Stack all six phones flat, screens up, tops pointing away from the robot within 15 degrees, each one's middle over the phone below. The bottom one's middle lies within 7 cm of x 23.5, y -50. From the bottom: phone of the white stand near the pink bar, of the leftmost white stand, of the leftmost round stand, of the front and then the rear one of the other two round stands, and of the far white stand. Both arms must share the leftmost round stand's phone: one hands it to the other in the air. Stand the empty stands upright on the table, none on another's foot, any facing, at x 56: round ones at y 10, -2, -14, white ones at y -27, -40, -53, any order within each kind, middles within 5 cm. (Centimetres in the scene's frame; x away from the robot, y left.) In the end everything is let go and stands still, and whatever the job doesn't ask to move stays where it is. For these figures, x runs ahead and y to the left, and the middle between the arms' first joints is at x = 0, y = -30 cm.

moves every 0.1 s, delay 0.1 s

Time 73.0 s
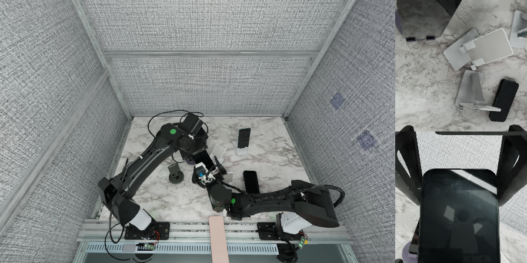C550 R507663343476504597587457524098 L499659354531589533589460524073

R493504511 L501497500
R493503510 L501497500
R494503511 L500497500
R494503509 L500497500
R495504507 L500498500
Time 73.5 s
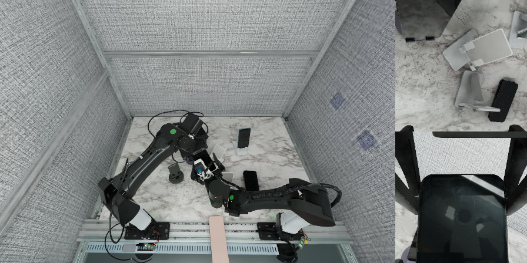C550 R505663347475505597587457524098 L499659354531589533589460524073

R496503504 L500498499
R497503503 L500498499
R498502503 L500498499
R498503503 L500497499
R498502503 L500497499
R498502503 L500497499
R498502503 L500497499
R498502503 L500497499
R498503503 L500497499
R498502502 L500498499
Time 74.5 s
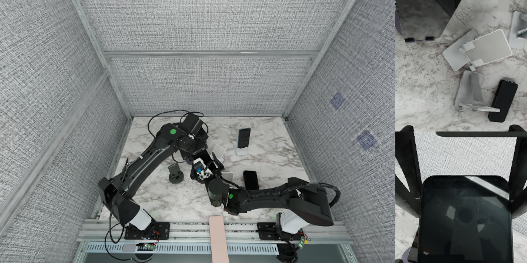C550 R505664348475505597587457525098 L499659354531589533588460524073

R499501501 L500498499
L500497499
L500498500
R499500501501501501460 L500498500
R499500501501501501460 L499497500
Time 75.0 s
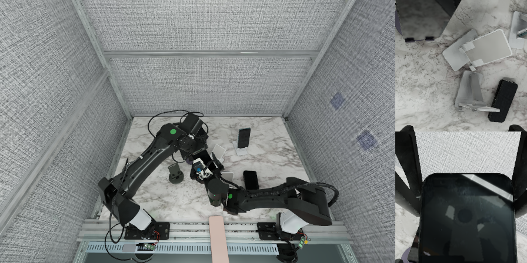C550 R504664348474505597587457525076 L499659354531589533588460524073

R499500500501501501460 L500498499
R500500500501501500460 L500498499
R500500500500501500460 L500498499
R501500500500501500460 L500498499
L500498499
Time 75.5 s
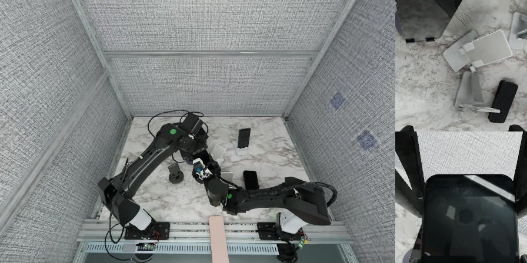C550 R504664348474504597587458525071 L498659354531589534588460524073

L500498499
L500498499
L500498499
L500498499
L500498499
L501498499
L501498499
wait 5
L500499499500500500526
L500499499500500500526
L500499499500500500524
R498498500
R497496499 L501505502
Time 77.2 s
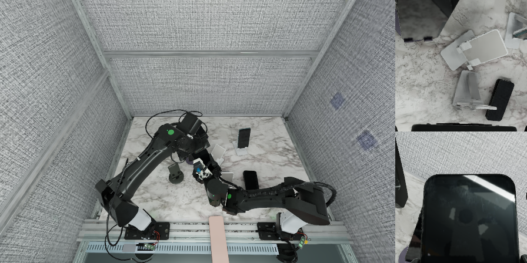C550 R505665348477505597587457523071 L498657354533588535588458524098

R497496499 L501506502
R497496499 L501506502
R497496499 L501506502
R497496499 L501506502
R497496499 L496494506497501500500
R498496500 L491481509496502499500
R513502493501500505490 L469483512501503505500
R529507487500503510490 L448497509504503513500
R555513488493508508490 L437513509508505519500
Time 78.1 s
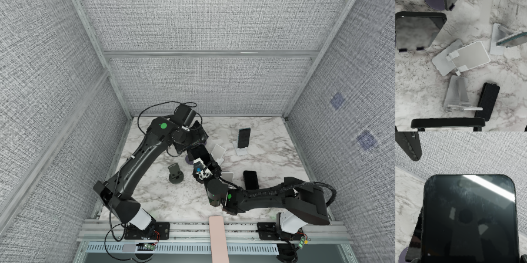C550 R509668347478506597588458523071 L490648359533585540587456522098

R575512492487512506490 L435515513514507520500
R579508496482513507490 L434515516518509522500
R578517496478511505490 L435514520520510522500
R573530498475511502490 L439513521520512521500
R567537496473510500490 L442512521520513520500
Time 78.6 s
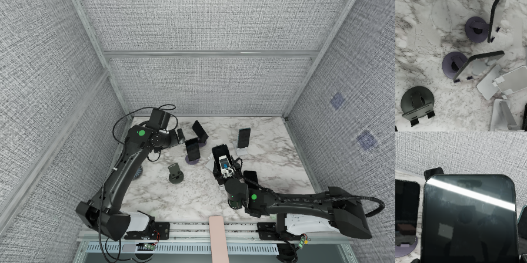C550 R533663345487518597596478517071 L466652362520582554594469511098

R565549493471509497490 L443511522520514520500
R564556490470509497490 L443509522521514521500
R560555489470509499490 L443508523521514521500
R555555488470508500490 L443507524522515522500
R548559487469507501490 L464503520516513517500
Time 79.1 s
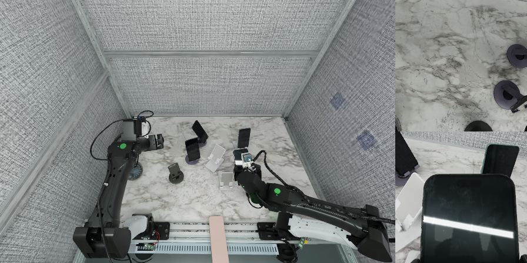C550 R558677345500550586599488507071 L437656368507569572600491499098

R542562485469506502490 L485500516511511512500
R535567484467505501490 L499503510504508508500
R529570482466504500490 L499513504498504506500
R518569486473501502490 L498516502496502504500
R508567489480500504490 L498516501496501503500
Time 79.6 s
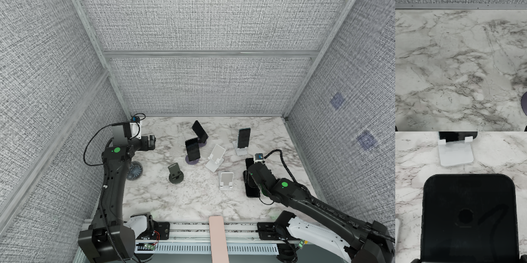C550 R571696343507575565600493498071 L435655370506565576600498493098

R501556491489499504490 L498516501496501503500
R497542496496499504490 L498515501496500502500
R497527500501499503490 L498515502496500502500
R498520501503499502490 L498515502496500502500
R500513501 L498515501496500502500
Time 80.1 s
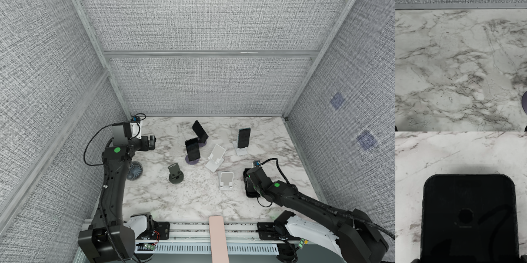C550 R572712341504581558600496499071 L435655370506565575600499493098

R501509499 L498515502496500502500
R500506496498499501490 L498515501496501502500
R499505492495499503490 L498515501496501502500
R500505491495499502490 L498515502496501502500
R501505492496500501490 L498515501496500502500
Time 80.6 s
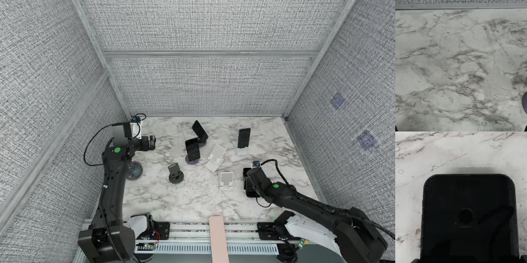C550 R571713341501581558600500499071 L435655370506565575600499493098

R502503494497500500490 L498515502496500502500
R502503495 L497515502496500502500
R502503496 L498515501496500502500
R502502496 L498515501496500501500
R502502496 L498515501496500501500
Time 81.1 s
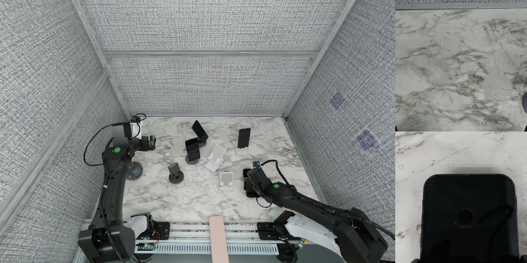C550 R571713340500582557600500499071 L435655370506565575600499493098

R503502497 L498515501496500501500
R502502497 L498515501496500502500
R502502497 L498515502496500502500
R502502497 L498514502496500502500
R502502497 L498512502497500501500
R502502497 L498511502497501501500
R502502497 L498511502497501501500
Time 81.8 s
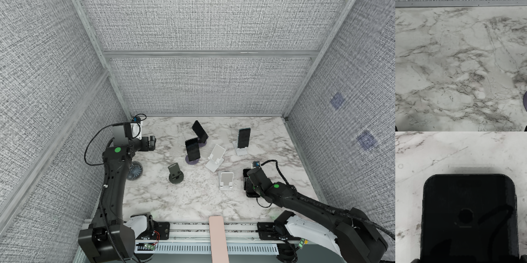C550 R571713340500582557600501499071 L435656370505566575600500493098

R502502497 L499511502497501501500
R502502497 L500511502497501501500
R502502497 L500510502497501501500
R502502497 L499510501497501501500
R502502498 L499510501497500501500
R501502498 L499510501497500501500
R501502498 L499510501497501501500
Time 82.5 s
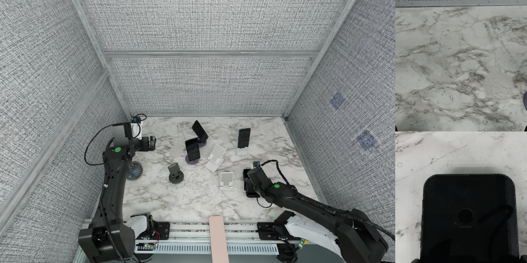C550 R571713340500582557600501499071 L435656370506566575600500493098

R501502498 L498510501497500501500
R501502498 L499510501497500501500
R501502498 L500510501497501501500
R501502498 L498510501497500501500
R501502498 L498510501497500501500
R501502498 L499510501497500501500
R501502499 L499510501497500501500
R501502499499499499528 L498510501
R501502499499499499528 L498510501
R501502499499499499525 L498510501
L499510501497500501500
L498510501497500501500
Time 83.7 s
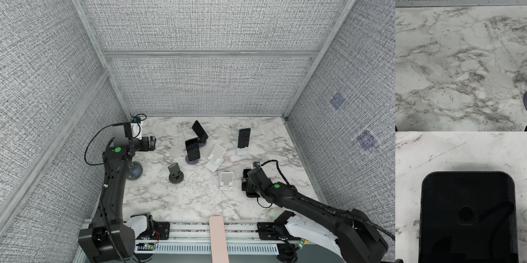C550 R571713339501583556600500499098 L435656370506566575600500493098

L498510501
L498510501
L499510501497500501500
L499510501497500501500
R501486499500500499500 L498510501
R502471497499499498500 L498510501
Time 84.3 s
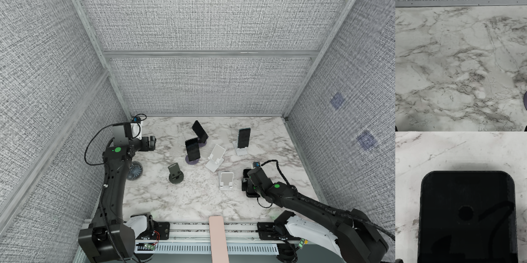C550 R571713339501583555600499500098 L435656370506566575600500493098

R498451499501500499500 L498510501
R494440500502501498500 L499510501
R488444499500500496500 L499510501
R484451497499499494500 L498510501
R478456499500498493500 L498510501
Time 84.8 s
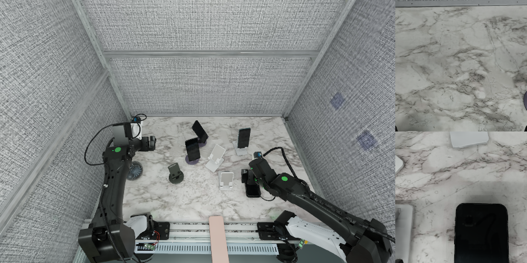C550 R563687343496580560600501504098 L435656370506566575600500493098

R473457502503498494500 L498510501
R460458509508497498500 L499510501
R450460516512497501500 L499510501
R443472518514495501500 L498510501
R438481519516494500500 L498510501
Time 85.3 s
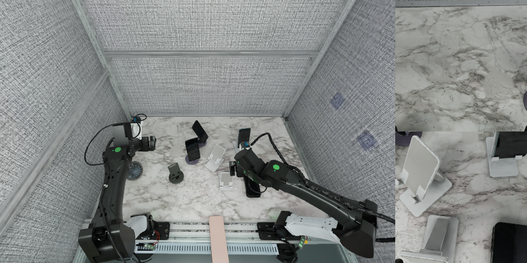C550 R545673347491575565599500514098 L435656370506566575600500493098

R435489520517493502500 L498510501
R432491521518493503500 L499510501
R430490523518493505500 L499510501497500501500
R427489523519493506500 L499509501
R426491522519493508500 L499509501
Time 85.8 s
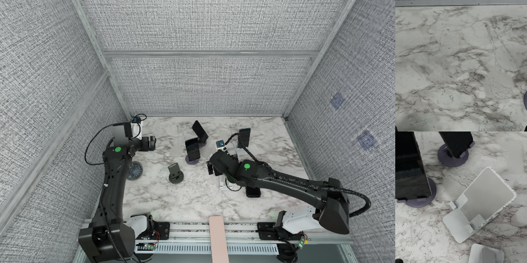C550 R519675353482566573596496527098 L435657370505567574600500493098

R426493521519492508500 L499509501
R449491515515495507500 L499508501
R470486510511498506500 L499508501
R489482504507501506500 L499508501
R497484501504501506500 L499508500
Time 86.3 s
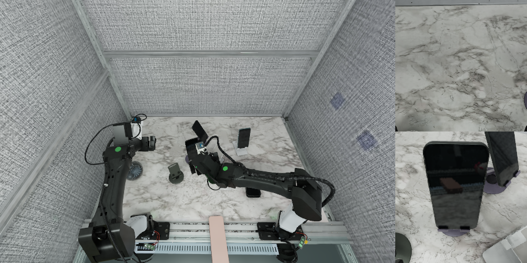C550 R502678358474557578594495535098 L435657370505567574600500493098

R499488500503501505500 L499508500
R499489499503501504500 L499507500
R499489499503501504500 L499506501
R499489499502501504500 L499505501
R499489499502501504500 L499505500
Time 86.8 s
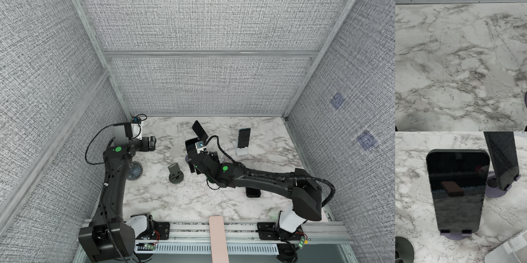C550 R502678358473557578594496535098 L434658370505568573600500493098

R499489499502501504500 L499503500
R499489499503501504500 L500503500
R499489499502501504500 L500502500
R499489499502501504500 L500502500
R499490499502501504500 L499502500
R499490499502501504500 L500502500
R499490499502501504500 L500502500
R499490499502501504500 L500502500
R500490499502501504500 L500502500
R499490499502501504500 L500502500
R500493500502501503500 L500502500
R500497499 L500502500
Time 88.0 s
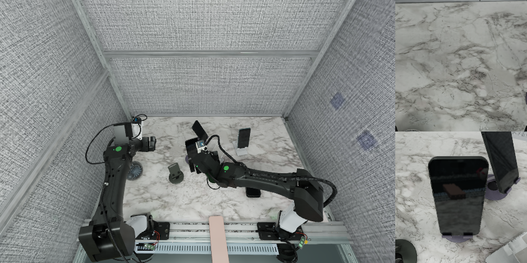C550 R501675358472555579594498535098 L434658370505568573600500493098

L500502500
L500502500
L500502500
hold
hold
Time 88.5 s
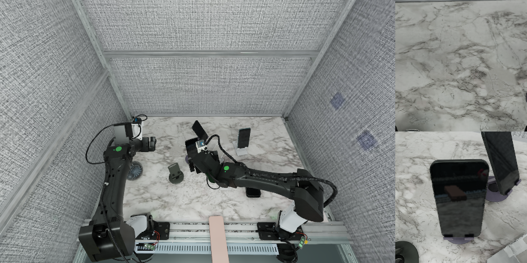C550 R501675358472554579594499535098 L434659370505568573600500493098

hold
R501502500
R501503500
R501502500
R500502500
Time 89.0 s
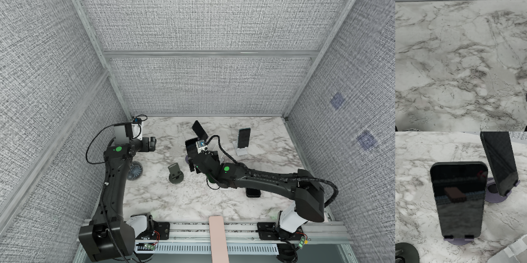C550 R501674358472553580594499534098 L434659370505568573600500493098

R494510511
R488517523
R486519526500499499500
R482525533
R480520533500497500500
R477515533501496502500
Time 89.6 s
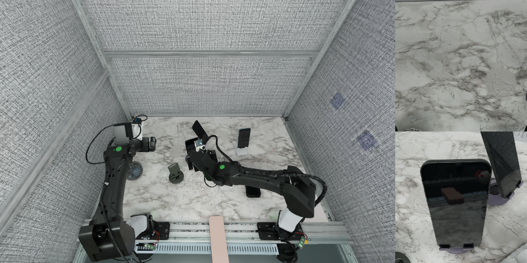C550 R499681365474553580595498532098 L434659370505568573600500493098

R481510523501496502500
R483509520500496501500
R484508518500496501500
R484509520500497501500
R487511519
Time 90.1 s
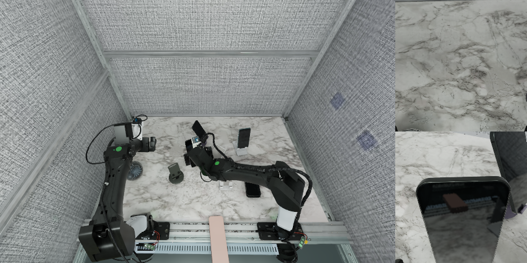C550 R494684372472551581594499533098 L434659370505568573600500493098

R489512517499497499500
R489510515499497499500
R490509515499497500500
R490510515499497500500
R490511514499497500500
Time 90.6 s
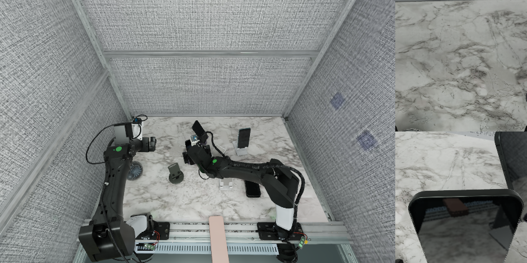C550 R493686376472551581594499533098 L434659370505568573600500493098

R491510512499497499500
R492508509499497499500
R493506508
R493505508
R493505508
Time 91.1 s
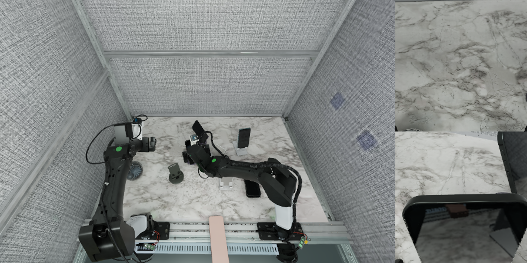C550 R493687377472551581594499534098 L434659370505568573600500493098

R493506507
R494507507
R494507507
R494507507
R494507507
R494507507
R495507506
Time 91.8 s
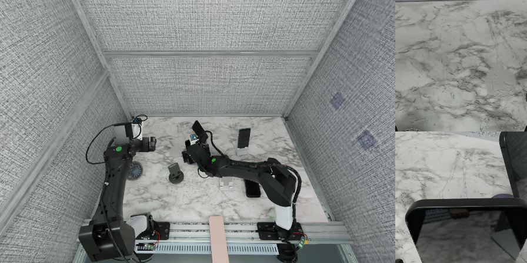C550 R492687378471552581594499535098 L434659370505568573600500493098

R497505504
R498501501
R498499501
R498499501
R499499501
